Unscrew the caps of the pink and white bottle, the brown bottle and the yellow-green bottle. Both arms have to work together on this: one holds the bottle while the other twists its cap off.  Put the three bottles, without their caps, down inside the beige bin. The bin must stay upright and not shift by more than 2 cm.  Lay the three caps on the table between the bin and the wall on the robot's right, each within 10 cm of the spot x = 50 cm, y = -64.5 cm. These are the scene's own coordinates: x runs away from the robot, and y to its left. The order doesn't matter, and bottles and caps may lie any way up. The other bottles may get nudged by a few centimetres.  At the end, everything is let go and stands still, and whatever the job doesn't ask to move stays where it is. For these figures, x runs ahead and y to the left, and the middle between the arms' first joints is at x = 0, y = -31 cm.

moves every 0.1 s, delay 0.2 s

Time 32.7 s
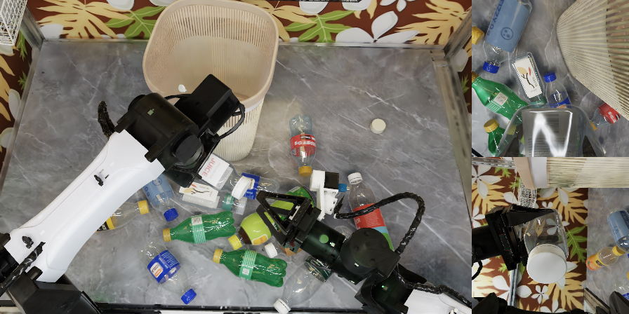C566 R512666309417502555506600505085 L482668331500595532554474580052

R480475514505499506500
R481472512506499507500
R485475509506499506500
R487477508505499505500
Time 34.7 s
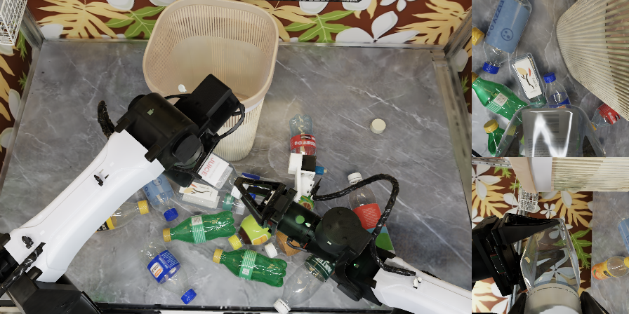C566 R502664316417500555505600506039 L481668331499595532554473580052

R500499500533501479490
R500499500545501472490
R500499500558501464490
R500499500565501459490
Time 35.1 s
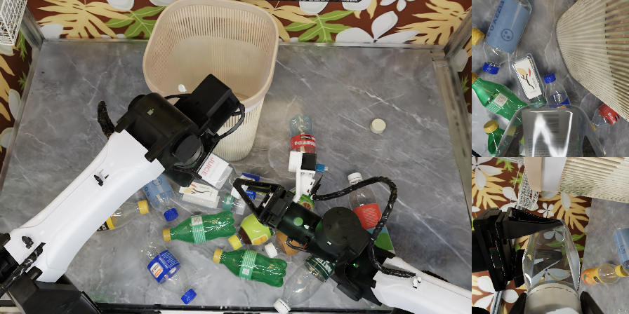C566 R502664316417500555516596523039 L481668331499595532554473580051

R500499499570502456490
R501499499572502455490
R503500498572502455490
R504500497571502455490
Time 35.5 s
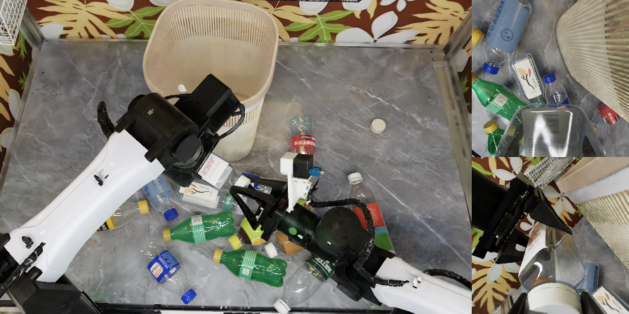C566 R502664316417500555547553571039 L481668331499595532554473580051

R505500496568502457490
R506500496565502459490
R508500494557501464490 L502501499
R510500492550500468490 L503501498
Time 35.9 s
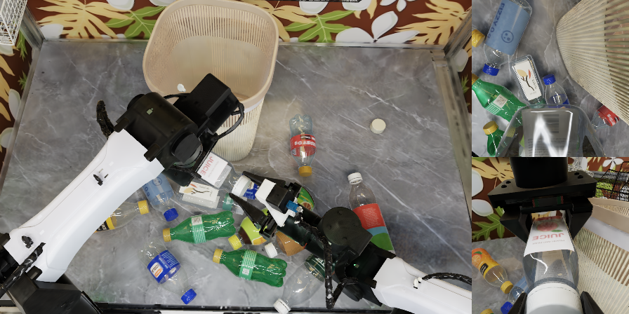C566 R502664316417500556555485582039 L481668331499595532554473580051

R512501491539500476490 L503501498
R514502490530500481490
R515503490518500488490 L498501501
R516503491510500493490 L495500502
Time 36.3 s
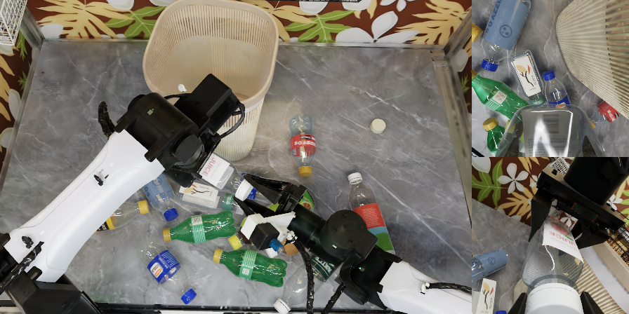C566 R504664314417500555538427557039 L482668331501595531554473580051

R513504493504499497490 L494500503501498502490
R510506494 L494500503501498502490
R508511497 L494501502
R507515499496500497490 L496501501
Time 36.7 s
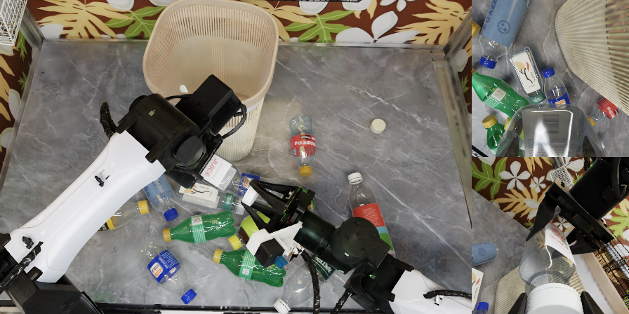C566 R507661311416497554533418546039 L483668330502595531554473579052

R507517501496501497490 L497501500
R506517501495501497490 L497501500
R506518502495501497490 L498501499
R506518502495501497490
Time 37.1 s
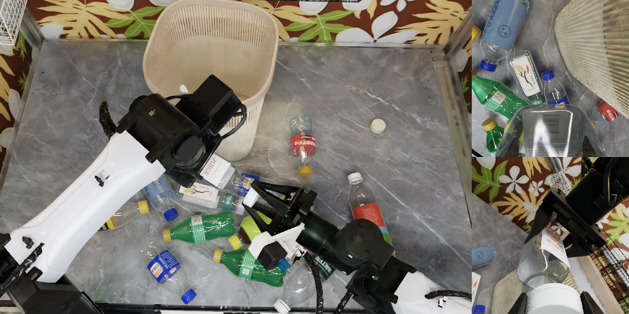C566 R507660311415495553533417545039 L482668331501595532554473579052

R505516501495501498490
R503510500496500499490
R501505500
R501502500
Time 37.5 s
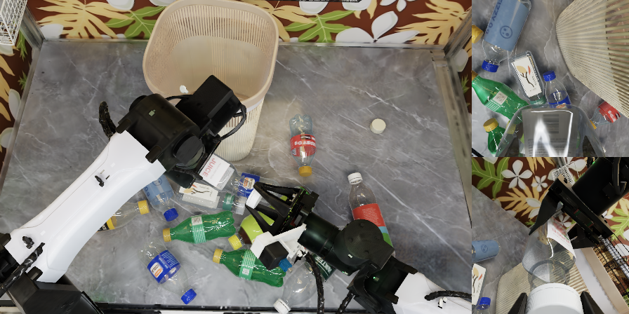C566 R509663311416498554532417546039 L482669331500595532554473580052

hold
hold
hold
R503510498497499496490 L497492503502499499490
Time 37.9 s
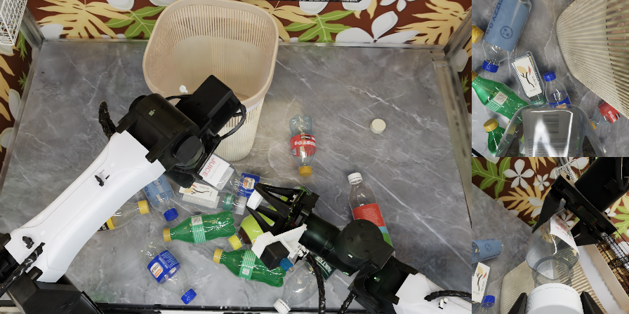C566 R509664311416499554532418548039 L482669331500595532554473580052

R506519495494498492490 L494485505504498499490
R513526496490498489490 L491466513510495495490
R518531498487498486490 L490446520516493492490
R524534509482502484490 L490432528521493488490
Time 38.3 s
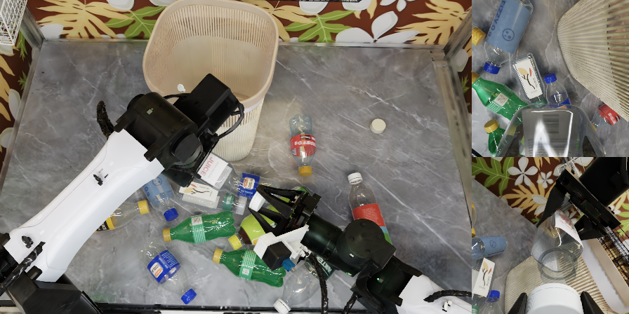C566 R510666310416503553529419551039 L481668331499595532553473580052

R528534518479504482490 L490427531523493486490
R530529527477507483490 L493431539524494486490
R532524531476509484490 L497435547524496486490
R532527533473510484490 L504449562524500489490
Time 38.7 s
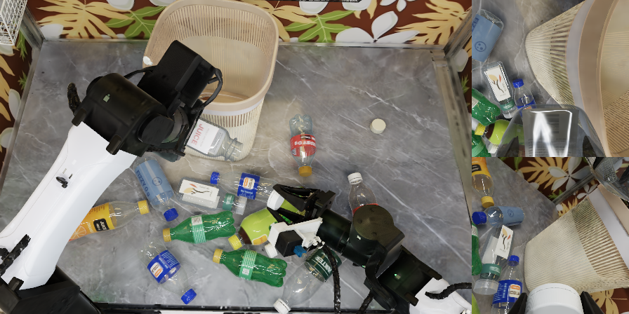C566 R520675315421524557522425562039 L478649340507586550542452577052

R533530534472511484490 L510461573523504492490
R535531534471512484490 L515481580521511500490
R536531534471512485490 L520491583520517507490
R537531534471513486490 L523506576517524516490
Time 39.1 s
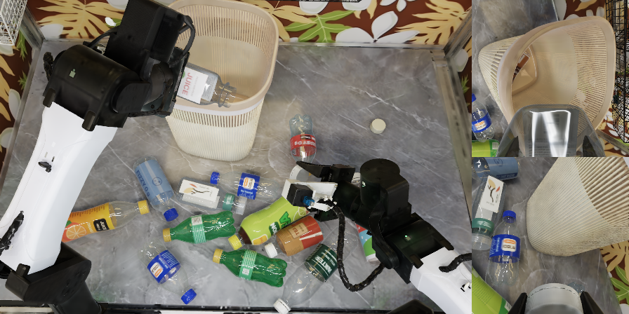C566 R531680328434546559524438575039 L475637355510576565533436570052

R538531534472514486490 L525515568515529523490
R539531533472515485490 L525524554512533529490
R541531533473516484490 L525527546510536532490
R542531532474516484490 L523533537507534532490
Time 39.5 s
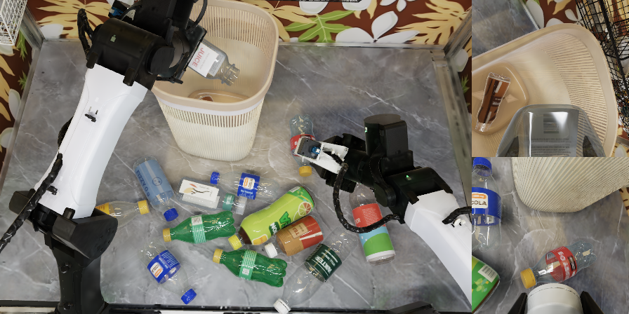C566 R545689344453572551533460586039 L479648380510573568557440556052

R543531530474517483490 L521539531503532531490
R542531527474517483490 L518545523499524525490
R542531526475517483490 L515549519497516521490
R541531522476517483490 L511546513496508516490
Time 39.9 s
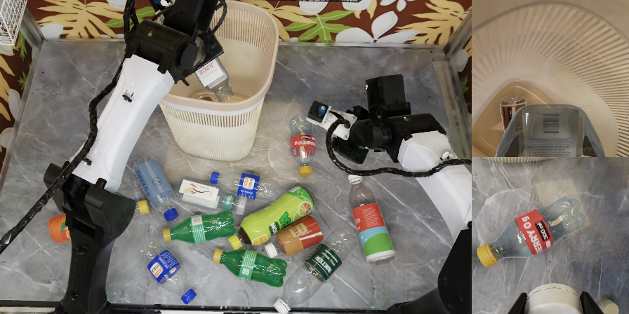C566 R557697359472588540545475586039 L483666389506578562586465536052

R541531520477516483490 L510542508496503512490
R537530518478515484490 L508534503497499509490
R534529517480513485490 L506528501497497506490
R528526512483511487490 L505521500499496505490
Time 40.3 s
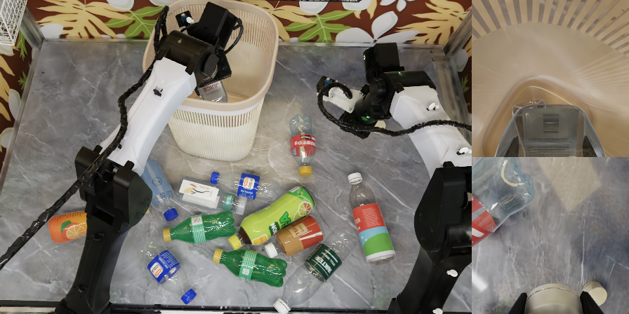C566 R568705372491596526557483581039 L484686391496585552594485531052

R524524508484509489490 L504520500499495504490
R518523507488506491490 L504515500500496503490
R513523510492505493490 L505513499500497502490
R509527501493503495490 L505508500
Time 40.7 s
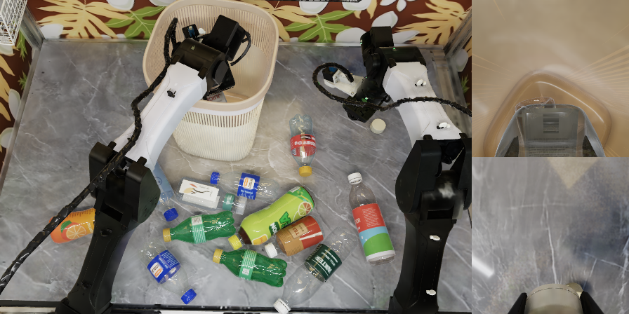C566 R575711382502598518564485575039 L484694390490587548593492535052

R506529496493501496490 L506504501
R505528491493500497490 L506502502
R504529490493499497490 L506501503
R504529488492499498490 L506501503
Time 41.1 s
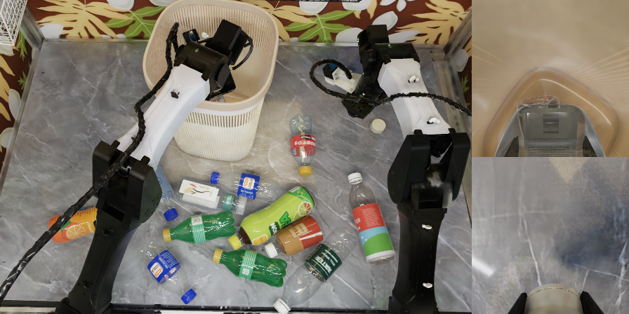C566 R577716386506599516567484573039 L484697390487588546593495537052

R504527488492499498490 L506501503
R503522489493499498490 L506500503
R503519489493499498490 L505497503
R503516490493499498490 L503496503502500499519
